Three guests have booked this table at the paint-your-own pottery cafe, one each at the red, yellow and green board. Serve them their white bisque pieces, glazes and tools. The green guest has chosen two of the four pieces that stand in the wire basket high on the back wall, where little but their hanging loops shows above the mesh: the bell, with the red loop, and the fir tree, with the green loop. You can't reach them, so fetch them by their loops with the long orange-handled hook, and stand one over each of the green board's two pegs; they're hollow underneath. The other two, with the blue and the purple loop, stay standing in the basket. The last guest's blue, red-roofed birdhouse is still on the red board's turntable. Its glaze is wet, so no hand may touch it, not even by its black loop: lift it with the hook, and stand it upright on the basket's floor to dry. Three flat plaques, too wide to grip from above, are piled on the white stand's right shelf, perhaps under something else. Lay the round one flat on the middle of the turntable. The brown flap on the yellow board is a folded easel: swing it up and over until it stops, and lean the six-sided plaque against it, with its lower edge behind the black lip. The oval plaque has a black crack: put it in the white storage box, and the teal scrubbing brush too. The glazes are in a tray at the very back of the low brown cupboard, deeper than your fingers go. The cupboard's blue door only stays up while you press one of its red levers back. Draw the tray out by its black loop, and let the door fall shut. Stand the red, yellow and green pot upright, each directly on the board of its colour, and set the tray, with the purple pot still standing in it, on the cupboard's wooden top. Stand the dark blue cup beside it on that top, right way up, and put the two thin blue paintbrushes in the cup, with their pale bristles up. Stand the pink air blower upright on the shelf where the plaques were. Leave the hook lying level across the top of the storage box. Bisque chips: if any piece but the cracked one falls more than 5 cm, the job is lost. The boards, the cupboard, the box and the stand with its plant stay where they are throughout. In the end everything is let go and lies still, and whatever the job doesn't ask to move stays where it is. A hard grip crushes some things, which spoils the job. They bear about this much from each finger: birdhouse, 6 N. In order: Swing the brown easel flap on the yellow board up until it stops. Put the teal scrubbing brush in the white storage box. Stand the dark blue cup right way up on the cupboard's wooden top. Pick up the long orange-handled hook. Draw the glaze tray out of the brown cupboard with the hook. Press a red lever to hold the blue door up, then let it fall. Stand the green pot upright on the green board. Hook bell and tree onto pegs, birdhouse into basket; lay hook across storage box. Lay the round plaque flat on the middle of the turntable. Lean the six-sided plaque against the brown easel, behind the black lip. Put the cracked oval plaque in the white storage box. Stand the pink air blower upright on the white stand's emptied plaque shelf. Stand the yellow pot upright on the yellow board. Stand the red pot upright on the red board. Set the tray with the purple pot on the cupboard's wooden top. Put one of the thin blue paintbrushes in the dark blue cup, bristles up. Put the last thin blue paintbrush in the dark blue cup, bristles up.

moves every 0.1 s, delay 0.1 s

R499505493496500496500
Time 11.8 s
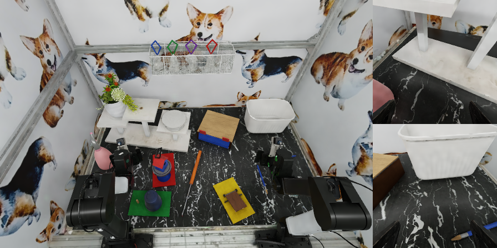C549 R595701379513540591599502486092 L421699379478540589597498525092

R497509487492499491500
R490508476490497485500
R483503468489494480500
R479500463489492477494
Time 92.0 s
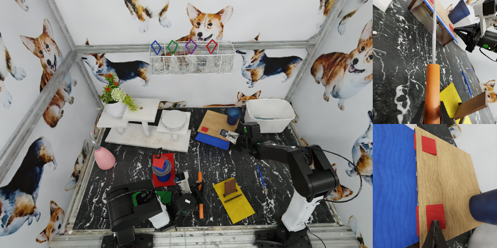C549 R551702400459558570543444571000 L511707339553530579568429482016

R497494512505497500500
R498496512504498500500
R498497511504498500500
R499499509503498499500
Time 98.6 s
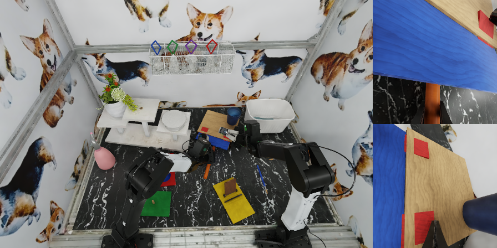C549 R550701404458554572542441569000 L528715381555565552583450474016

L499475493504499497490
L498478490504499497490
L498478490504498497490
L496478483504497496490
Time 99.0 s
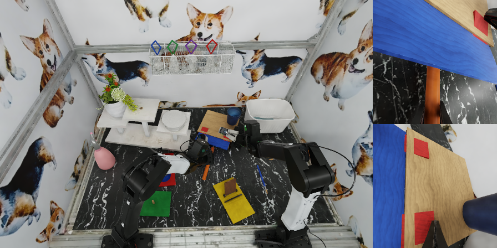C549 R550701404458554572542441569000 L526714378555565552583450474016

L495476479503497496490
L492476473503496496490
L492475472503496496490
L490477470503495496490
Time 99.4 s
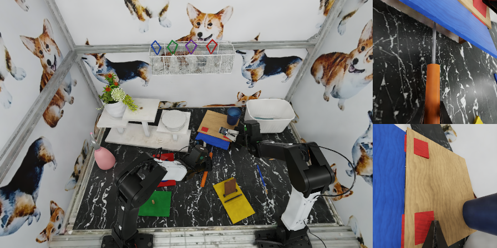C549 R550701404458554572542441569000 L523713369555566552583450475016

L490479470502495496490
L488482469502495497490
L487484468501495498490
L487485468501494498490
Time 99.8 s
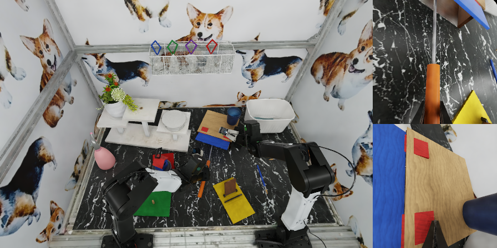C549 R550701404458554572542441569000 L519712356554566552584450477016

L486486469501494498490
L485488468500494499490
L483490468500494500490
L484491469500494500490
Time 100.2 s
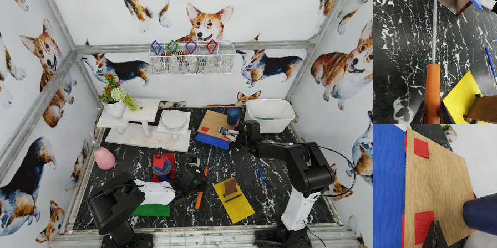C549 R550701404458554572542441569000 L515710343553566552584449479016

L484492471500494500490
L484494474499493501490
L484494477499493501490
L487495486500494501490
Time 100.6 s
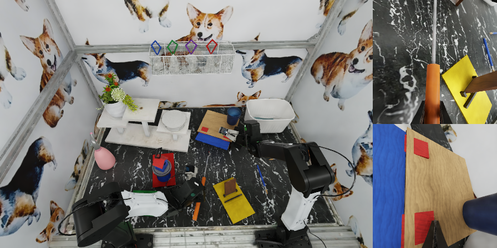C549 R550701404458554572542441569000 L512709333553567553584449480016

L487496488500495501490
L489497490500495501490
L490496489500496501490
L492495494501496500490
